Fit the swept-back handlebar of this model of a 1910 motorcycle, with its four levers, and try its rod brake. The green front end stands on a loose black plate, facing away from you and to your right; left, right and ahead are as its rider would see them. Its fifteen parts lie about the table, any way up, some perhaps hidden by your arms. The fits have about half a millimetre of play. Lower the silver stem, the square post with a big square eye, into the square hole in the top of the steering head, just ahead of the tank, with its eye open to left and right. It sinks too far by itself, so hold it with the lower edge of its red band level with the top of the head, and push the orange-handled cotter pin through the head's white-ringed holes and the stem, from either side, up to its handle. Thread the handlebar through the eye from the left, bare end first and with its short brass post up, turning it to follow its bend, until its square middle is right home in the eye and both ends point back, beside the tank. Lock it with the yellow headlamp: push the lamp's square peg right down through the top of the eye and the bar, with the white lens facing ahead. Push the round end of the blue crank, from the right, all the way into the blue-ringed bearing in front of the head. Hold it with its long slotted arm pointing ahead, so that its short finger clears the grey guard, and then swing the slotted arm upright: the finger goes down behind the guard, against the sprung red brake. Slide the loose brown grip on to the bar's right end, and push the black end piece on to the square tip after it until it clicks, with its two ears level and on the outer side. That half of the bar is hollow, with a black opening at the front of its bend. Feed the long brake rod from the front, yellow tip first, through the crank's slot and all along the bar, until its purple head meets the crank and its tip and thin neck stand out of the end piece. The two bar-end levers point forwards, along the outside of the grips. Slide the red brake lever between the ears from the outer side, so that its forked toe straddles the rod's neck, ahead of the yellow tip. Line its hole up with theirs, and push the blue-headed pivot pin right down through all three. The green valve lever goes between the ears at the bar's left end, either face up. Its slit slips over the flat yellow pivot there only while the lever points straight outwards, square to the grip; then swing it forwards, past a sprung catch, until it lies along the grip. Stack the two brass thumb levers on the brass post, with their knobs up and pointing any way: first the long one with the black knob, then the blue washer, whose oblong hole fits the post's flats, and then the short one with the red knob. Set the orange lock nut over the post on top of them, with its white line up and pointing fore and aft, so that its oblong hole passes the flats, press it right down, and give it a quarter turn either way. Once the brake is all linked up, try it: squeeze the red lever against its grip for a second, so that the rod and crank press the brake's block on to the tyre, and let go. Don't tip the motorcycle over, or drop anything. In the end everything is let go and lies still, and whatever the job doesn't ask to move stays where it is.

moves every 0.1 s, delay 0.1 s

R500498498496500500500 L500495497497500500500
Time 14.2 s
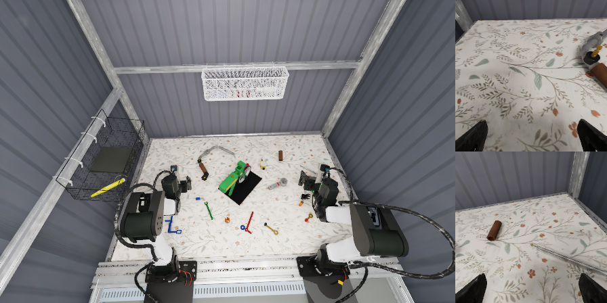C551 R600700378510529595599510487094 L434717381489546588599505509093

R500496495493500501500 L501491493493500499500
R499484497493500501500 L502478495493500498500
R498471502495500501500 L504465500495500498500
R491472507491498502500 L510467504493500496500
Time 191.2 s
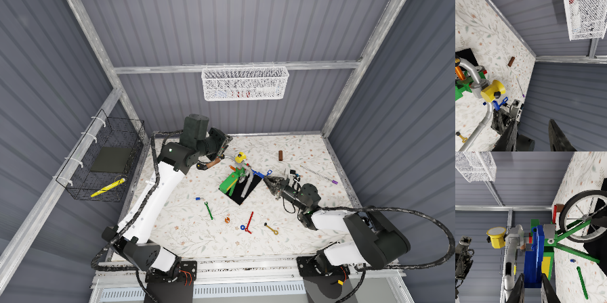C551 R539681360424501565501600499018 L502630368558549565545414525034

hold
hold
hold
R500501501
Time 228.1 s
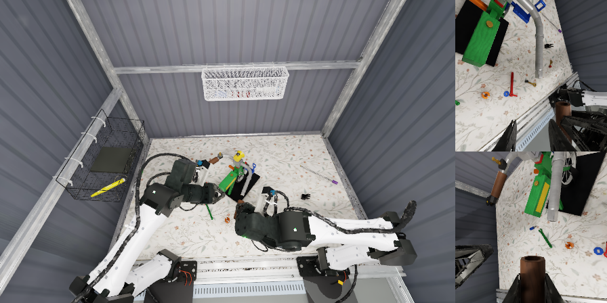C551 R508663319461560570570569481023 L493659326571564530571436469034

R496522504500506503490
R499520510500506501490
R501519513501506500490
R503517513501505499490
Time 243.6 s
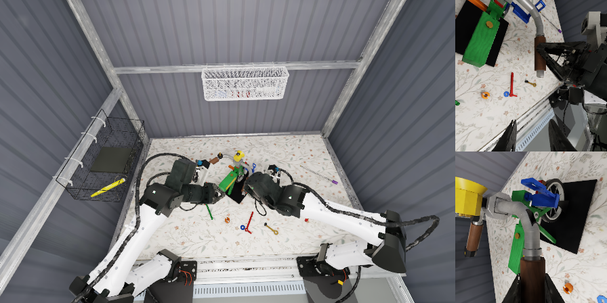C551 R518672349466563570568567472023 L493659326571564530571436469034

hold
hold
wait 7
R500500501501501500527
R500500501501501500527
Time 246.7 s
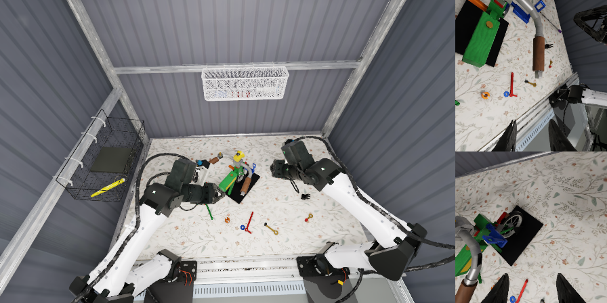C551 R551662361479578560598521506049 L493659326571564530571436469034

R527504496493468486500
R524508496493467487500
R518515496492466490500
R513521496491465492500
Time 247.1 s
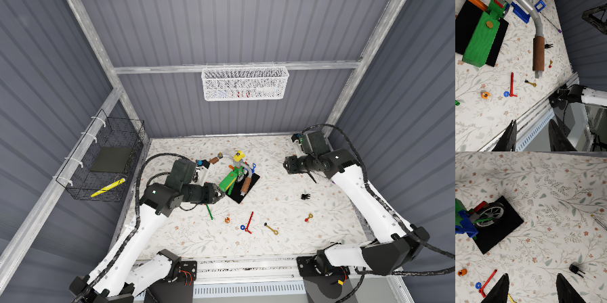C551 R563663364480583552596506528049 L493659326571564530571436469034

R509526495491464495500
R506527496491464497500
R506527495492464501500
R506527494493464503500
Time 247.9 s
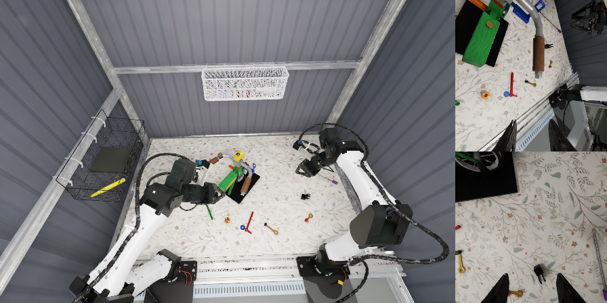C551 R579680368465589528568504573049 L493659326571564530571436469034

R509525489502469515500
R510528487503470515500
R511531484504474516500
R510533482505477515500
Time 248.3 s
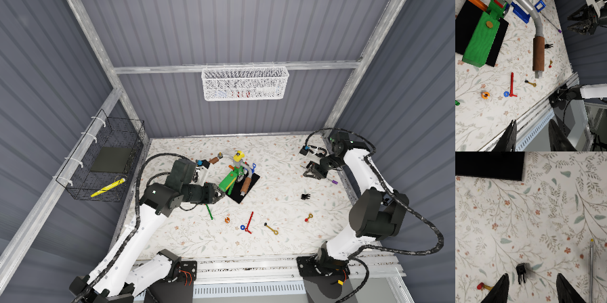C551 R589688368454586523548503588049 L493659326571564530571436469034

R505528482504482515500
R503526480504485514500
R503527479504487515500
R503527477503489515500
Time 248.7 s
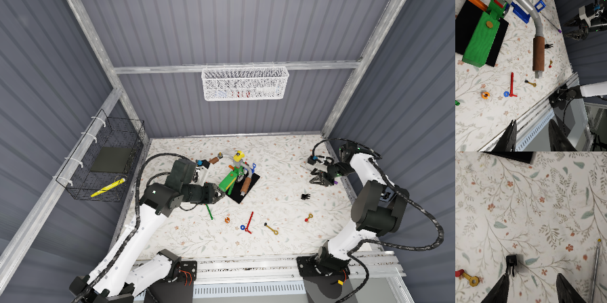C551 R597698364447582521536499593049 L493659326571564530571436469034

R503528476503491515500
R500524476504493515500
R496518478503494514500
R492515481502496514500
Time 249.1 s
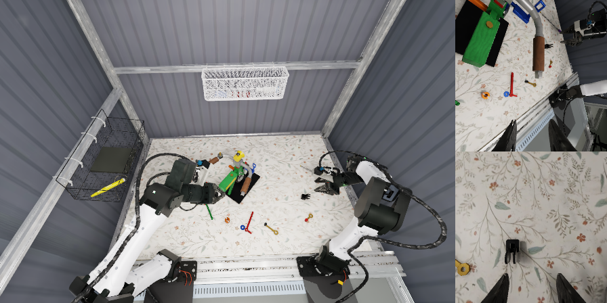C551 R603707359442579522531496595049 L493659326571564530571436469034

R488513484500498514500
R485512484499499514500
R485510485498500514500
R484506487497500514500
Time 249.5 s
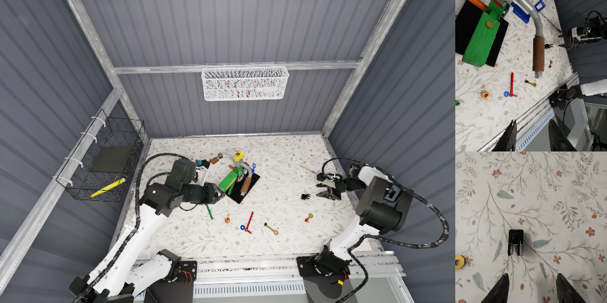C551 R605712357440577523528493596049 L493659326571564530571436469034

R482504488496500513500
R479503488496500513500
R476504487495500513500
R475504487495500514500
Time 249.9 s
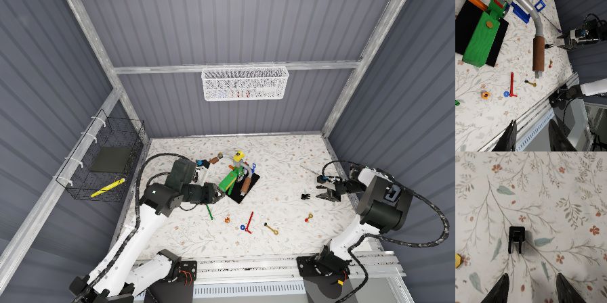C551 R605714356439576524528493596049 L493659326571564530571436469034

R476502488495500513500
R478500488494501513500
R479499489494501513500
R479498489494501513500
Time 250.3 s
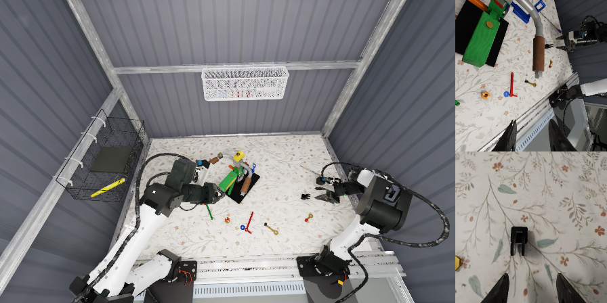C551 R605715356439576524528492596049 L493659326571564530571436469034

R479498489494501513500
R479498488494501513500
R481497489494501512500
R484496491495500510500
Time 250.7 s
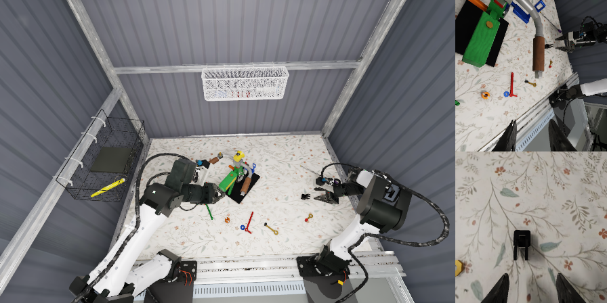C551 R602716354435573523529496596049 L493659326571564530571436469034

R489495494496500507500
R494497496498500504500
R498498498
hold
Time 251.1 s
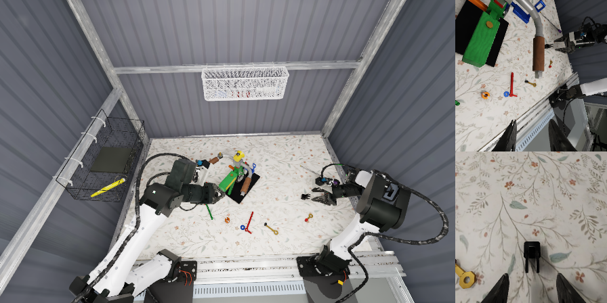C551 R599715353431569521529500596049 L493659326571564530571436469034

hold
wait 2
R498506504500501498500
R496511507500502497500
R492514508501501497500
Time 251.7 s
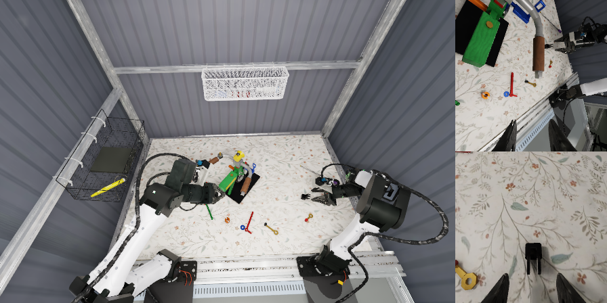C551 R598715353430569520529501596049 L493659326571564530571436469034

R491515510501501496500
R495511509502501497500
R497510509502502497500
R499510508502502497500
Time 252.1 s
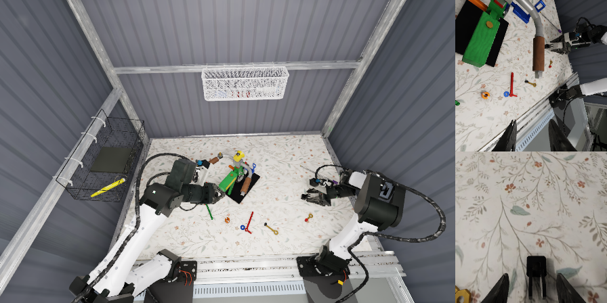C551 R595719354431570520529501596049 L493659326571564530571436469034

R498510507
R497509507
R497509507501501498500
R498507506
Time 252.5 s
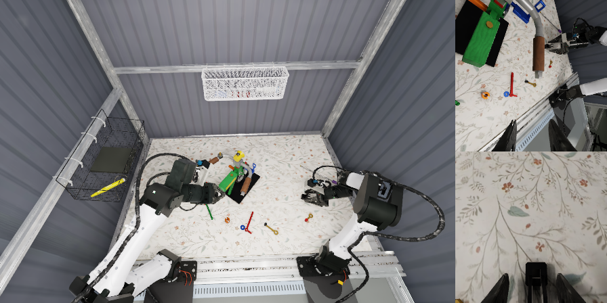C551 R593721354432570520529501596049 L493659326571564530571436469034

R499507506
R499506505501500499500
R500505504
R501504504
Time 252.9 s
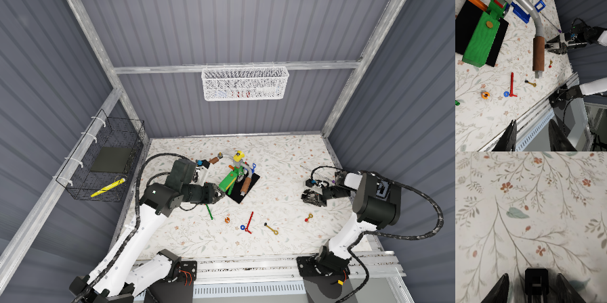C551 R592722354431570519529502596049 L493659326571564530571436469034

R502503505
R502502505
R502502505
R502502505
R502502504
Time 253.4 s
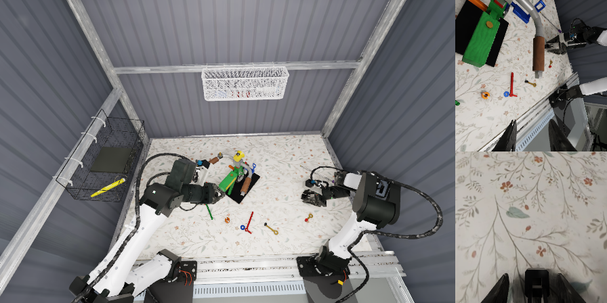C551 R592722355432570519529501596049 L493659326571564530571436469034

R501501503
hold
hold
hold
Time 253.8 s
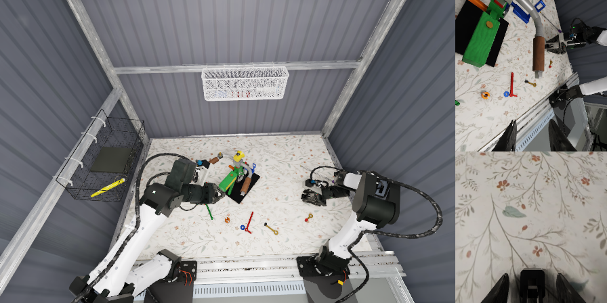C551 R592723355432570520529500596049 L493659326571564530571436469034

hold
hold
R500500500500500499460
R500500500500500499460
R500500500500500499471
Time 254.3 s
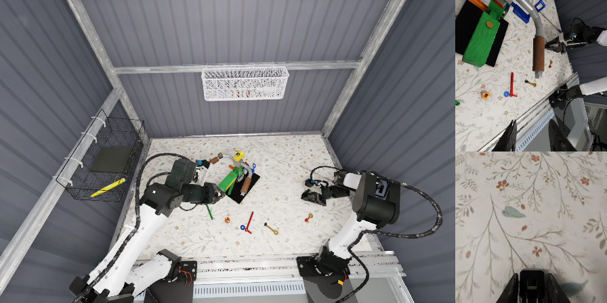C551 R592723355432571520529500596022 L493659326571564530571436469034

R501500499500500500480
R501500499500500500480
R501500499500500500480
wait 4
R500491498
R499481496
R499469495502498499490
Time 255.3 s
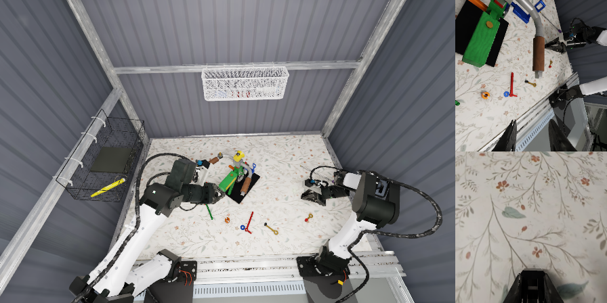C551 R591722355432570519529502596022 L493659326571564530571436469034

R501458495505497497490
R501448491510495494490
R501443487513494492490
R500440477515493489490
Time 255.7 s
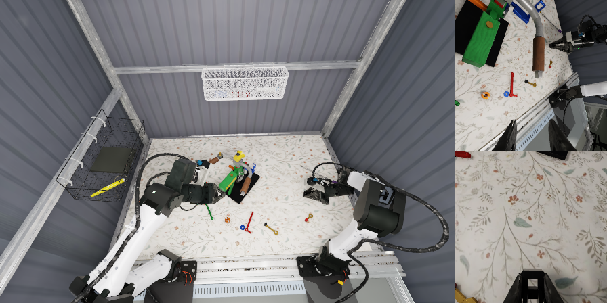C551 R591709352434571523525493596022 L493659326571564530571436469034

R499439470516493488490
R496443461515494485490
R494449454513494483490
R488464453506494482490
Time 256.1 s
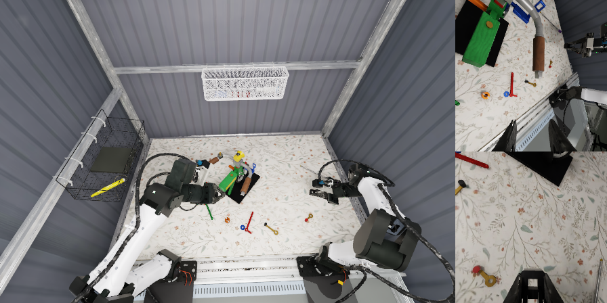C551 R589689343442574535517469594022 L493659326571564530571436469034

R485478454499495482490
R487491465494496485490
R488500474489498484490
R490504481485500482490
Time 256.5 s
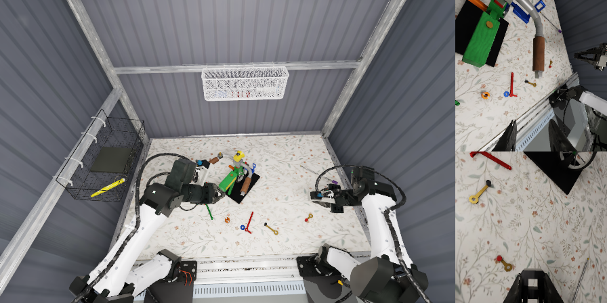C551 R583683330452582531504467594022 L493659326571564530571436469034

R490504488485502477490
R493501494488505474490
R496498499494508472490
R497496503498510471490
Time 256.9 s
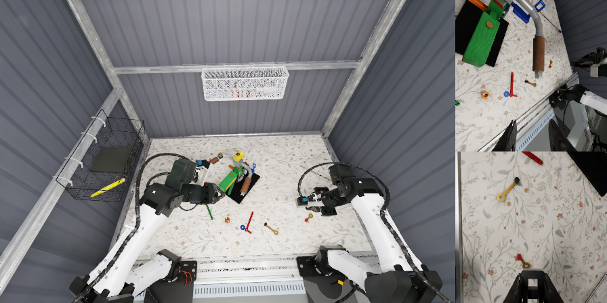C551 R575686324469594514491483598022 L493659326571564530571436469034

R496490507506512471490
R493485511512512472490
R489480513519512476490
R486475515524512480490
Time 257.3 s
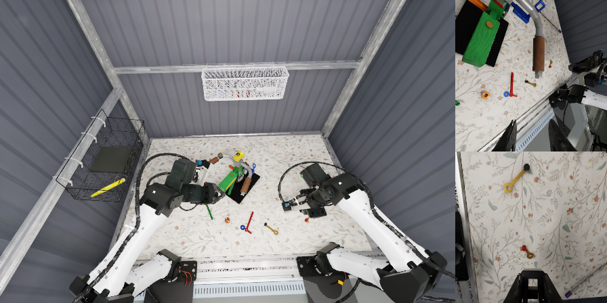C551 R569685322495598517484483597022 L493659326571564530571436469034

R481470515529512486490
R477466515533510490490
R473463513535509496490
R470461511536508501490
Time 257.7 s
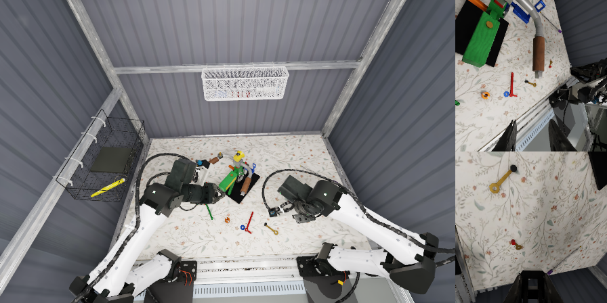C551 R559680321508592538480464591022 L493659326571564530571436469034

R468458508535507507490
R466456505535505511490
R466454500534504516490
R465453497532503519490
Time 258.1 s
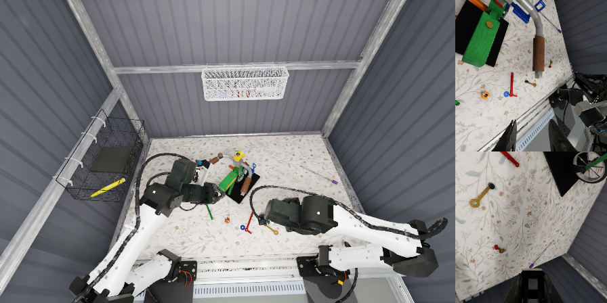C551 R548672318502579561478440577022 L493659326571564530571436469034

R466452493530501522490
R465451490528500525490
R467453487526499526490
R468453485523498528490
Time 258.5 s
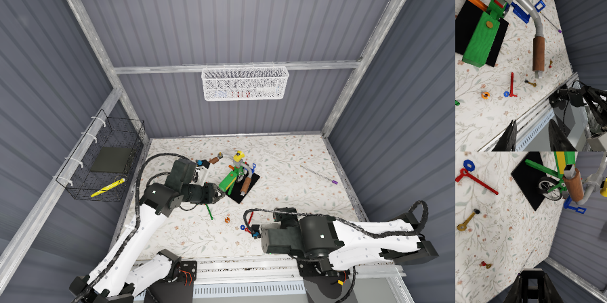C551 R538664310485564576484423562022 L493659326571564530571436469034

R475459490519500524490
R472463488516498524490
R467465485515497524490
R467468483513495523490
